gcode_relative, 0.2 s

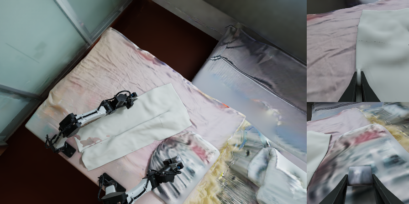R 404 -497 74, 72 -35 -59, -45 -89 -2, 52. L 593 6 27, 70 -33 -63, -42 -91 0, 9. Camera 491 -248 1194, 13 11 -99, 58 -81 -1

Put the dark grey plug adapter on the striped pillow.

T1 G91 G1 X-18.7 Y-16.8 Z-17.1 A0.2 B-0.2 C-0.7 S46.2
T2 G91 G1 X0.0 Y0.0 Z0.0 A0.0 B0.0 C0.0 S0.0
